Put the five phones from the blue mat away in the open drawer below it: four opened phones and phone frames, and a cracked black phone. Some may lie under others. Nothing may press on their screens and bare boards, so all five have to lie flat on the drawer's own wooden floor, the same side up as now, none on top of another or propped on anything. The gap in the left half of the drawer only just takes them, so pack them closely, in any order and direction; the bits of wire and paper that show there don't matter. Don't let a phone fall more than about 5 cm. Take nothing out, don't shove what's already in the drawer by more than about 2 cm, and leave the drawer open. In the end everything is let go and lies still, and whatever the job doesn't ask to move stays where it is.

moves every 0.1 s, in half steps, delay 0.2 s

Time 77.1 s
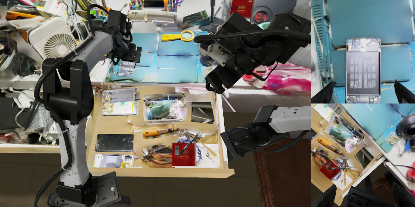C562 R533635338479594527570496571085 L463669397507590543597504477092

R488468515507500509500 L496508504
R488468515507500511500 L496506504
R488468513507502511500 L496506502
R488468515507502509500 L496504502
R490468515507502509500 L498502502
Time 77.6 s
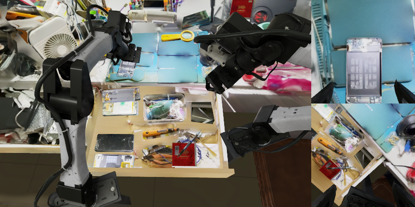C562 R533635338479594526570496571085 L463670397507590542597504477092

R490468515507502509500 L498502502
R488468515507502509500 L498502502
R488468515507502511500 L498504502
R490468515507502509500 L498502502
R490468515507502509500 L498504502
R490468515507502509500 L496504502
R490468515507502509500 L496504502
R490468515507502509500 L498504502
R492476513505502507500 L498504500
R495486507
R498494504
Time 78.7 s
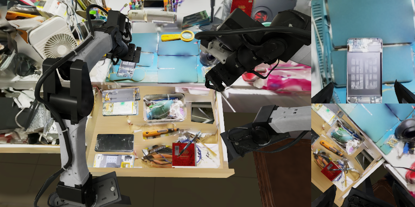C562 R532633339477593528571496571085 L463670397507590542597504476092

R498496504
R498496504
R498496504 L498508496
R498496504 L499510492
R498496504 L499512488
R498496504 L500518486498502502500
L500516484
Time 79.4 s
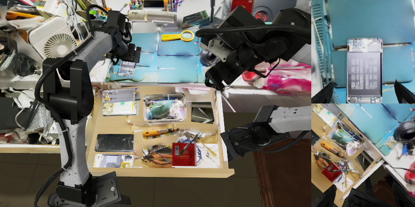C562 R532632339476593529571496570085 L463670397507590542597504476092

L501510488
L501512488
L503510490500502500500
L503508490
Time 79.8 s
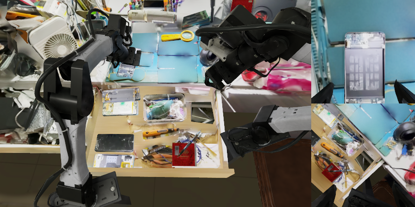C562 R532631340476593529571496570085 L462674396506591541597504476092

L503510492
L503514492
L503514492
L503518490
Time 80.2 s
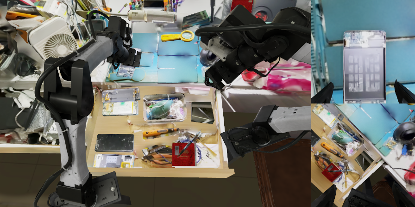C562 R532631340476593529571496570085 L462675396507591541597504475092

L501520492
L501522490
L501526490
L501528490
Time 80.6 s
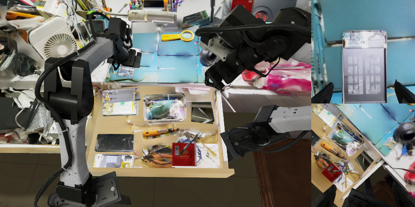C562 R532631340476593529571496570085 L462676396507591542597504475092

L501528490
L501532488
L501536488
L500500500500500500500
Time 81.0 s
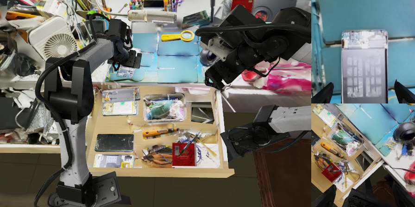C562 R532631340476593529571496570085 L462677396507590543597504475092

L500500500
hold
hold
hold
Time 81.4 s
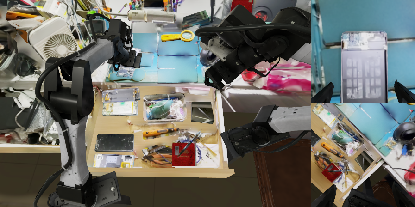C562 R532631340476593529571496570085 L463677396508590543597504475092

hold
L500500500502500500494
L500500500502500500494
L500500500500500500488
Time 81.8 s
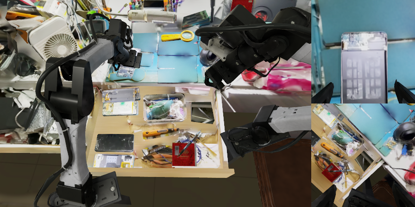C562 R532631340476593529571496570085 L463677397508590543597504475091

L500502500500500500488
L500500500502500500488
L500500500502500500488
L500502500502500500488
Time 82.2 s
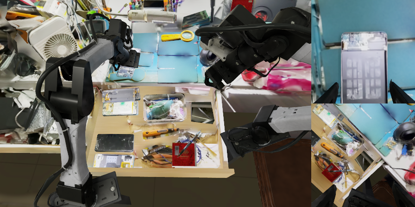C562 R532631340476593529571496570085 L463677397508590543597504475075

L500500500500500500488
L500502500500500500494
L500500500502500500494
L501492494502500500494
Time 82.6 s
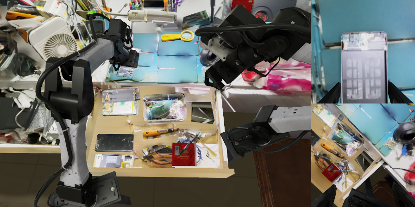C562 R532631340476593529571496570085 L463677397508590543597504475070

L499484490502500500504
L499460474
L499436458
L493416425502520500500
L491398408506540499500
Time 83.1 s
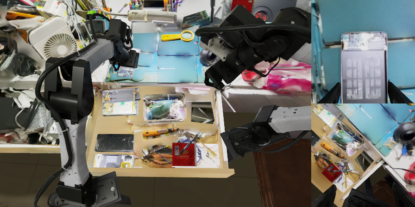C562 R532631340476593529571496570085 L462677395507590542597504475070

L489400406510562497500
L486414410513574495500
L489442408511582495500
L493462403509588495500
